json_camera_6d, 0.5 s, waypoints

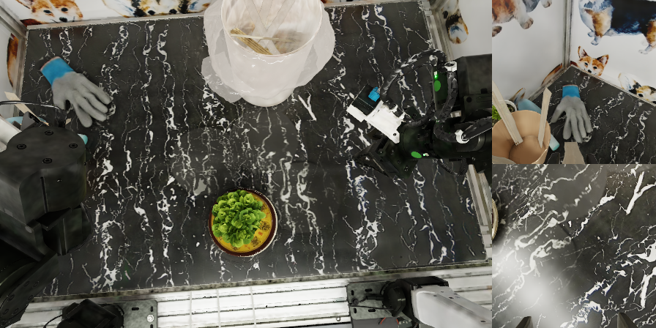R 221 -31 574, -41 3 91, 58 -76 29, 54. L -290 -50 415, -55 -64 53, 79 -60 8, 19. Camera 746, -1 -24 -97
{"right": {"position": [0.221, -0.031, 0.574], "rotation": [-0.705, -0.644, -0.297, 0.577, -0.764, 0.288], "gripper": 0.054}, "left": {"position": [-0.290, -0.050, 0.415], "rotation": [-0.267, -0.467, -0.843, 0.792, -0.605, 0.085], "gripper": 0.019}}

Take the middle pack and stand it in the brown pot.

{"right": {"position": [0.221, -0.032, 0.573], "rotation": [-0.705, -0.641, -0.304, 0.578, -0.768, 0.278], "gripper": 0.055}, "left": {"position": [-0.361, -0.042, 0.433], "rotation": [-0.386, -0.477, -0.789, 0.501, -0.827, 0.254], "gripper": 0.000}}
